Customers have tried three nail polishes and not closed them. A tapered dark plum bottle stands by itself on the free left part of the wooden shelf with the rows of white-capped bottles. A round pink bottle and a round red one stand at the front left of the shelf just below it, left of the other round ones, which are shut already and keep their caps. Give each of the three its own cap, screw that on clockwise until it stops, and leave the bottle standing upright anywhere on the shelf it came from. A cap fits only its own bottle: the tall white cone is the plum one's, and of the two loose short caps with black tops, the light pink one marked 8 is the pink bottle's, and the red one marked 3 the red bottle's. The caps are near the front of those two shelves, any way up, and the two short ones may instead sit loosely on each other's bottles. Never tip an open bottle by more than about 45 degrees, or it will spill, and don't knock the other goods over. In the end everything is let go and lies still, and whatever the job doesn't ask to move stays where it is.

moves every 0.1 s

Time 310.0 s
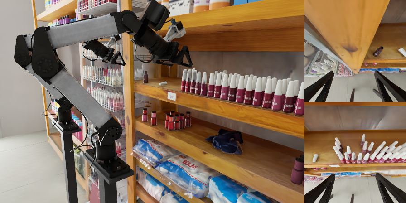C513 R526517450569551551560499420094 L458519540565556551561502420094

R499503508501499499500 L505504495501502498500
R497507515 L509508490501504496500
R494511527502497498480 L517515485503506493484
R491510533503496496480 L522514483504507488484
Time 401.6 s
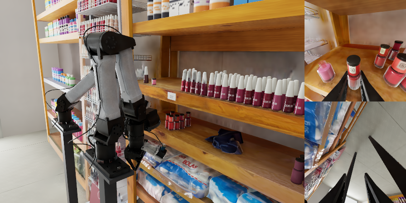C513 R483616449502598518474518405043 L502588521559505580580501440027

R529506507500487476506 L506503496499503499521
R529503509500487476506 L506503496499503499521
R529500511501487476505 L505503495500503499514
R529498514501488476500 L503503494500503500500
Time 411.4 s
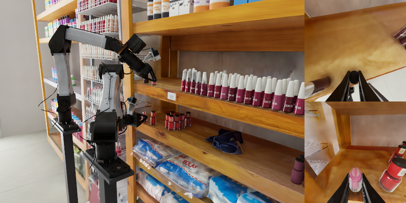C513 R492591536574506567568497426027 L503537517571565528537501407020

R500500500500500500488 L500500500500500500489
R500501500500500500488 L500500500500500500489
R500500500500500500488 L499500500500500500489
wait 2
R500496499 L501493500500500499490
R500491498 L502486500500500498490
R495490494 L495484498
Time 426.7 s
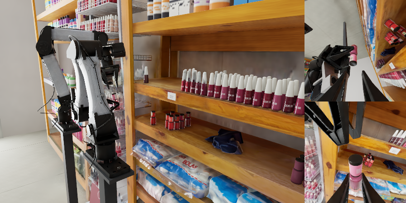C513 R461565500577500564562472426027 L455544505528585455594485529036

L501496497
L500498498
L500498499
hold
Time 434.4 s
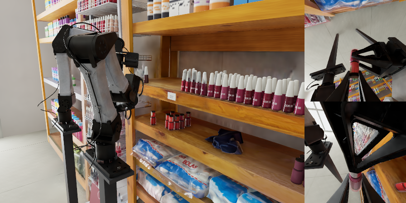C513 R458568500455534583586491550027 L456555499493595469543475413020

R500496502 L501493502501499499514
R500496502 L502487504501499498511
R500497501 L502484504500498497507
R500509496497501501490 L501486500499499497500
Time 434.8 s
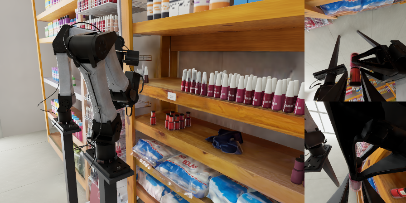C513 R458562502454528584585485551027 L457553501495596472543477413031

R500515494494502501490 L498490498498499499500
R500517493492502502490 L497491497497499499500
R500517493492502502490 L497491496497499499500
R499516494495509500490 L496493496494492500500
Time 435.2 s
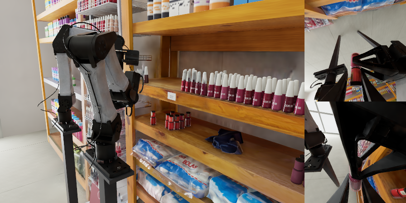C513 R458563502455529584585486550027 L457553501494596473543478413031

R497513495498515499490 L494496496492485502500
R498508497502520498490 L494496495490479502500
R505499503505524497490 L494496492490477502500
R512495506507528497490 L498494491490476501500
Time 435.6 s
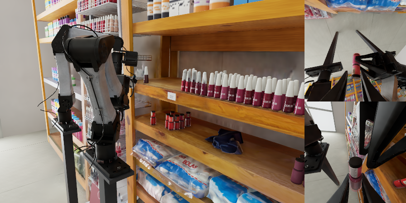C513 R454567499467531589591485539027 L455553502496595468559476423031

R514494507508530497490 L501493491490475501500
R516497505507530497490 L502494492489475501500
R518499505506530496490 L501495492490476501500
R520499504505526497490 L501495492491481500500
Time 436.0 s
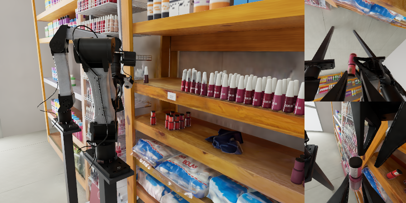C513 R453568500487529595596479519027 L455553502501593462576475440031

R522496503507527498490 L501497491491482501500
R523490502509528498490 L502499490491481502500
R519490501508523499490 L501500490492485502500
R517488501508517499490 L501497491494490500500
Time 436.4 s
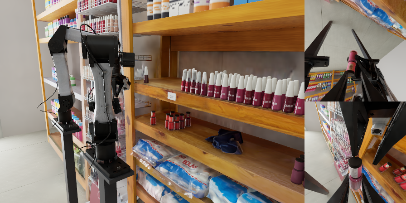C513 R456569500506528596597474501027 L456554502503591460585476453031

R516486501508512501490 L501495492494494498500
R510487502507508501490 L500495492495497498500
R507489501506505501490 L499496492495498498500
R505492501504504501490 L499496493495498498500
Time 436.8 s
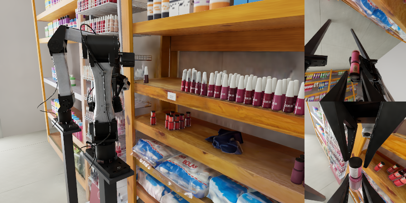C513 R459566500513522597596475493027 L456554501504591458586475456031

R503496500502503501490 L499496494496499498500
L500496496498499498500
L501498499
R499502500
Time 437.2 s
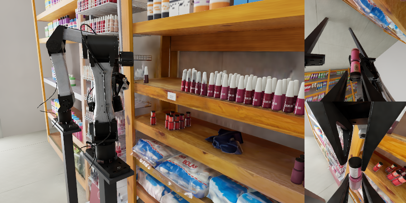C513 R460565500515521597596476490027 L456553500507589456586472458031

R499502500
R499503500
R499502500
hold
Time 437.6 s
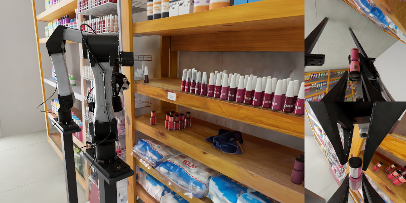C513 R460566500515521597596475490027 L456553500507589456586472458031

hold
hold
L500501500500500500478
R500501500 L500501500500500500478
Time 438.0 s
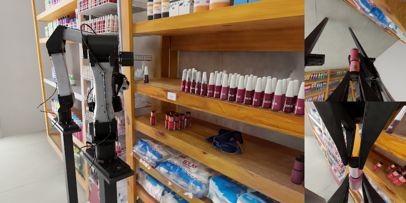C513 R459566500515521597596475490027 L456553500507589455586472458021

L500501500500500500489
L500500501500500500489
L501504500500500500489
L502508499
R502497500500493501490 L504504500502507498490
R504492500500486502490 L506498501504514496490
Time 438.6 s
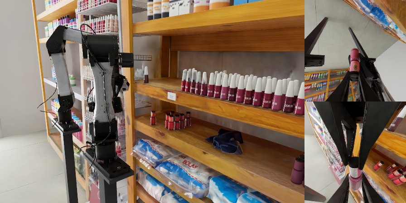C513 R460567500513523596597476493027 L456554500507589455585471457021

R501489502499480503490 L506497501506520495490
R495487504499476503490 L502498502508524496490
R489488505498473504490 L495501501509527497490
R488486507499472504490 L493501502510528498490
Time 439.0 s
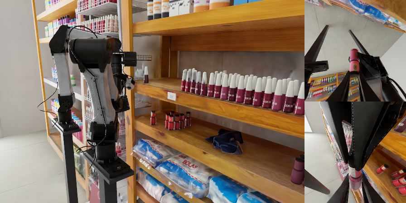C513 R462567500495528596597479512027 L459554500505591459575469441020

R488487506498471504490 L492500502509529498490
R488489504497471505490 L492500501509530498490
R500500500500500500490 L500500500500500500490
R500500500500500500490 L500500500500500500490
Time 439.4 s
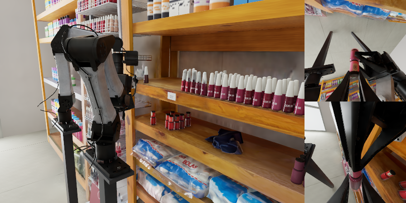C513 R462567501480531593595481526027 L459554500502593463566470431020

hold
R504497501 L503497499
R503497501 L502497499
R503497501 L502497499
R503496501 L501497499
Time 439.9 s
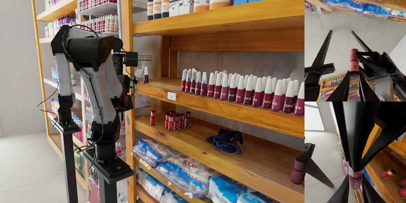C513 R462567501481531593595481526027 L459554500502592462566470431020

R503496502 L501501499501501500490
R503495503 L501505498501502501490
R503495503 L500508499
R503494504501499500490 L500510498501503502490
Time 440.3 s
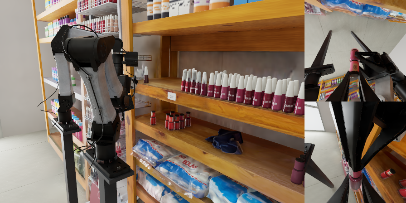C513 R463567501481531593595481526027 L460554500503592462566469431020

R501495503500497501490 L500508499502504501490
R499496502499494501490 L500504501502506500490
R497495502500494501490 L499502501503506500490
R496495502500495501490 L498502501502506500490
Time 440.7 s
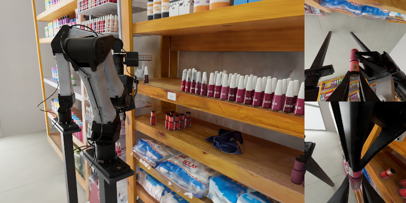C513 R464568500479532592594482528027 L461554500504592462565469431020

R495495503500496501490 L497502501502506501490
R495495503500496501490 L497502500502506501490
R495495503501496501490 L497502500502506501490
R495495502501496501490 L497502500502506501490
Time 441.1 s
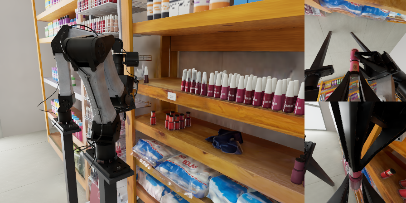C513 R464568500479533592594482528027 L461554500504592462565469431020

R495495502501497501490 L497502500502506501490
R495495502501497501490 L497502500502506500490
R495496502501497501490 L497502500502505500490
R496496501502497501490 L497502499501505500490
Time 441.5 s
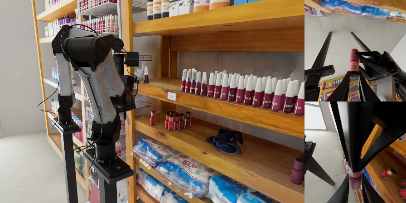C513 R464568501478533592594483529027 L461554500504593463564469430020

R496495501502497501490 L497502499501504500490
R496495501502498500490 L497502499501503501490
R497495501 L497501499
R499495501 L498501499
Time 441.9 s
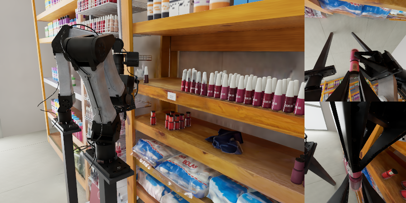C513 R464568501477534591594484530027 L461555500503593464562470428020

R499495501 L498501499
R499495501 L498501499
R499495501 L498500500499500501515
R499495501 L498499500499500501515
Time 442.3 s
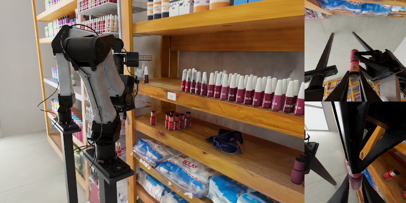C513 R462567501474532591593484532027 L459555500500594465558472424028

R502496502 L500497501499497501511
R507503501499504498490 L505493501498492499500
R507511498496505499490 L506488502498490498500
R507514497495505500490 L506485503498489498500
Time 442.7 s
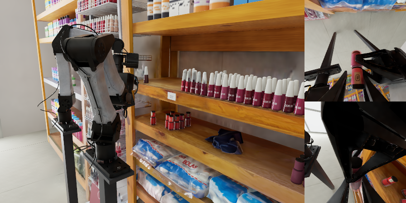C513 R462563502473528592592481533027 L457555500496594466554473420034

R506513497495504500490 L504476504498488498500
R505513496495503500490 L502470506498488498500
R503513496495503501490 L502471506498487497500
R502512497496502501490 L501475506498487497500
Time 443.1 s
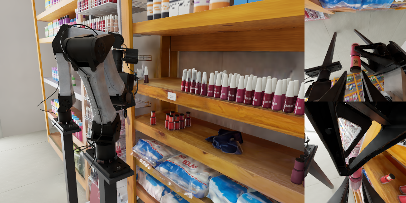C513 R463564502476529593593481530027 L456550500495594466553473419034

R505510505497505501490 L495485514499486494500
R507508513498508501490 L492490521501485490500
R511504523501514502490 L487496531503484487500
R516495533505518501490 L487501537505484484500
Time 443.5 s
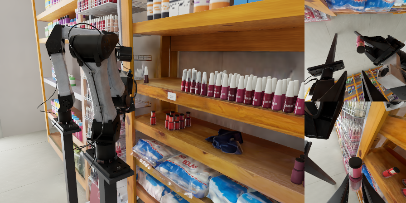C513 R464572504483537591596485524027 L449549506502595468555472421034

R517485533509518500490 L495502533505485485500
R521480538512521500490 L502502528504487486500
R523480540514524500490 L507501525504488487500
R523486541514527501490 L509500519502488489500
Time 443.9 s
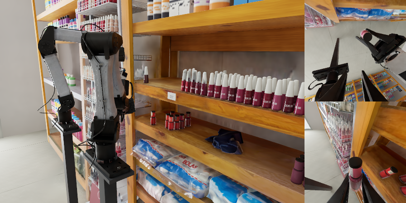C513 R468575513500536593598483506027 L445551513510596473555472421034

R524488539515529502490 L511497514501488491500
R524486534517530502490 L513494509500489492500
R525486531518531502490 L513495508499488493500
R524487525518531502490 L512495507499487493500
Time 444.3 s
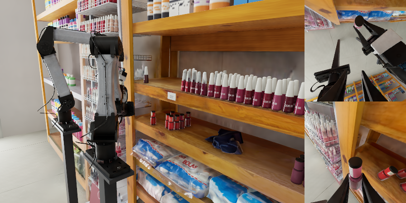C513 R473580522525531592596483480027 L445551514512596474553471420034

R523490521518531502490 L512494507499487493500
R522493515519531502490 L511495505499488495500
R521496511519530502490 L508496502498490497500
R519499505519530502490 L505498500497492499500
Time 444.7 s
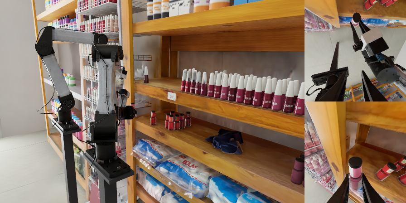C513 R478583527549521585587485453027 L447550516518595475557469424034

R518499502519530503490 L503499499498494499500
R522499504518528503490 L501499499498497500500
R526500506517526502490
R531500512514519501490
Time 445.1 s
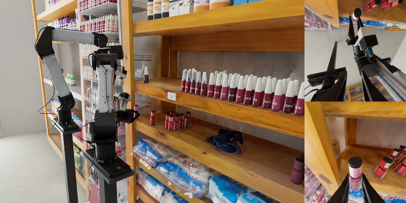C513 R482586530568511572573492432027 L448550516520595474560467427034

R532501517511512500490
R532501517508507500490
R528501517506504499490
R517503514504501499490
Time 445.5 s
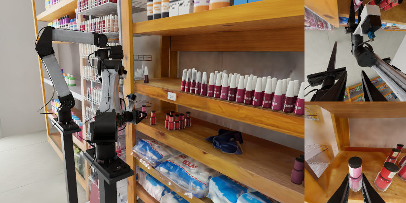C513 R492587534575506565566498425027 L448550516520594474560467427034

R508505512503499499490
R502508509
R501509506
R502507504
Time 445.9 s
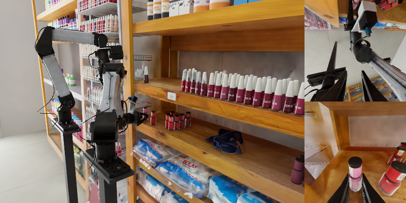C513 R493590536575506566566498425027 L448550516520594474560467427034

R502505504
R502501504
R502500504
R502499503502499500530
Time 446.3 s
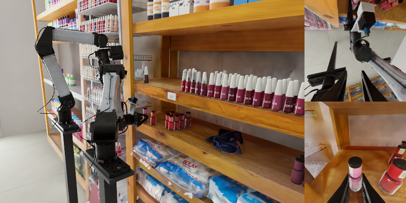C513 R493591536575506566566498425032 L448550516520595474560467427034

R502500503501499499530
R502500503501499499520
R502500503
R502501503
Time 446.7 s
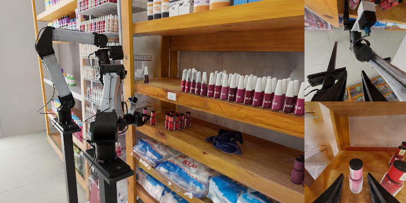C513 R493591537575504566566499425056 L448550516520595474560467427034

R501502502
R500502501
hold
R493499495499499501500
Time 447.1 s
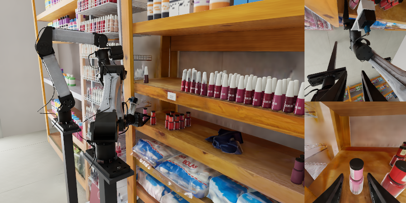C513 R494591537574504567567499426056 L448550516520595474560467427034

R488496490
R482494484
R479488482499500501500
R480483484
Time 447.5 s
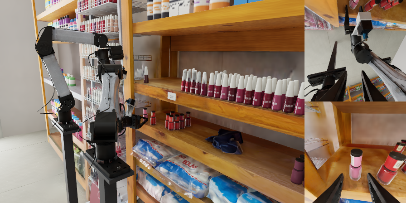C513 R489593533573507568569495427056 L448550516520595474560467427034

R485480486503502502500
R492483490503503502500
R494486490503503502500
R494487490502502502500
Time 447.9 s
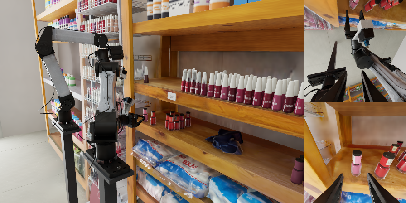C513 R486591531573507568568496427056 L448550516520595474560467427034

R492487489501502502500
R491486490502502502500
R491486491502502502500
R493489491
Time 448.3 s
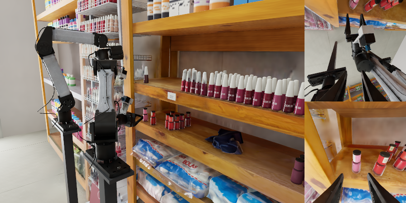C513 R484589529573507568569497427056 L448550516520595474560467427034

R496491492
R497491494
R498491495
R498491495
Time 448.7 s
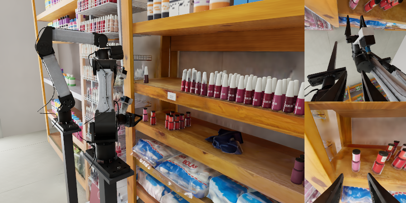C513 R483589528573508568568497427056 L448550516520595474560467427034

R498491495
R498491496
R498491497
R499496498
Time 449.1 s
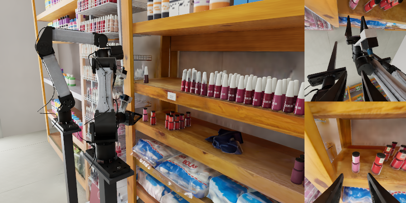C513 R483586527574507567568499426056 L448550516520595474560467427034

hold
R501502499
hold
hold
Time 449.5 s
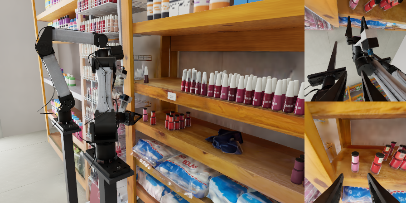C513 R483587527574507567567498426056 L448550516520595474560467427034

hold
hold
hold
hold
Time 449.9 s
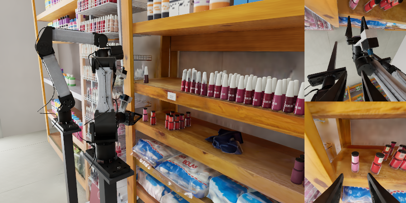C513 R483587527574507567567498426056 L448550516520595474560467427034

hold
hold
hold
hold
